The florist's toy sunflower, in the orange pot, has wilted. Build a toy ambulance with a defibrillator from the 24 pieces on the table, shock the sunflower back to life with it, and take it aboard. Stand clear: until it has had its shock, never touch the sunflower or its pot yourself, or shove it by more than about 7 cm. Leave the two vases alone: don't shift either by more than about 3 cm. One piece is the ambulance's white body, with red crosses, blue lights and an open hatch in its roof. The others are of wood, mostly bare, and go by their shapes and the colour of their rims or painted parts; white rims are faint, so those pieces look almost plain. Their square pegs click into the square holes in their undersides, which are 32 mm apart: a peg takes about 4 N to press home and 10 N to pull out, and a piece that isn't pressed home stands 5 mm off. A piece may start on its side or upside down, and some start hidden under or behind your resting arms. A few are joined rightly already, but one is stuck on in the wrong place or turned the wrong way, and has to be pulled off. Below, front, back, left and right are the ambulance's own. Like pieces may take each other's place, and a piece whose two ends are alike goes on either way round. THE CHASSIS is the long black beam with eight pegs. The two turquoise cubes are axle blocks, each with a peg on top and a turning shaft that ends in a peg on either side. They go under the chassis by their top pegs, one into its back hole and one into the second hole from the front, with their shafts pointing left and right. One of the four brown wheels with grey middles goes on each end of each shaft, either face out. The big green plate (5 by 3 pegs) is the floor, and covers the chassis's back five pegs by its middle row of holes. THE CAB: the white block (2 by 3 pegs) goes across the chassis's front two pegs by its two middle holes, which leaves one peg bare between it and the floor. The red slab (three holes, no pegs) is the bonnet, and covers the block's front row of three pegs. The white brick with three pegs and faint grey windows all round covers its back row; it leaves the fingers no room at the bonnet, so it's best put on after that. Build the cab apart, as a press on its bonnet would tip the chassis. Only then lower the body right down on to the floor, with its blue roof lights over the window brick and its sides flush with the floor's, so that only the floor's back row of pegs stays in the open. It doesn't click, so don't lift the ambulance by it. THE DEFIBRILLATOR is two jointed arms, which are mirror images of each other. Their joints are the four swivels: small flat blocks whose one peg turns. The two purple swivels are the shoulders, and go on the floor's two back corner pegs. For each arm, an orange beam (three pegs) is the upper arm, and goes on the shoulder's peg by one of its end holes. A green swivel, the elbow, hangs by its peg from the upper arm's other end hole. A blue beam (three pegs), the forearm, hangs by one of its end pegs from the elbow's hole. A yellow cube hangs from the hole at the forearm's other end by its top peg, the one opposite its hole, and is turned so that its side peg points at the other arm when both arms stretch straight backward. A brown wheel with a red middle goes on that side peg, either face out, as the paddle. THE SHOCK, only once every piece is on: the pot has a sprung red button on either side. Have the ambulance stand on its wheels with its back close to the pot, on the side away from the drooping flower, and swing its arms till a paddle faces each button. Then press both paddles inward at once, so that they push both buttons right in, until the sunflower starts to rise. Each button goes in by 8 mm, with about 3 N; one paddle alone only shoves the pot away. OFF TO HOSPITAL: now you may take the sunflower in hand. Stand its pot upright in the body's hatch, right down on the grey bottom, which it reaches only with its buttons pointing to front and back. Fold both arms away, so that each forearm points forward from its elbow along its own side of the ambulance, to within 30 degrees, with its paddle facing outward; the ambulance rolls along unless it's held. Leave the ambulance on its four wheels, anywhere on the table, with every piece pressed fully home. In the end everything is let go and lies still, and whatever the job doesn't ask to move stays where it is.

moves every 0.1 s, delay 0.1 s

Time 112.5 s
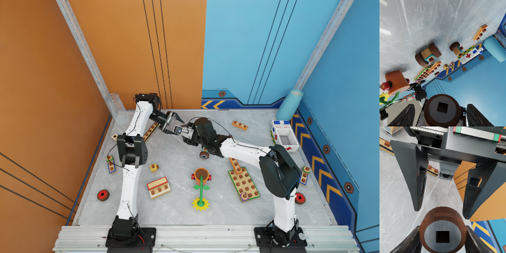C550 R492677396442545568531435569051 L489679398580559489547449571065

L499494493
L500494493
L500495493
L500497494
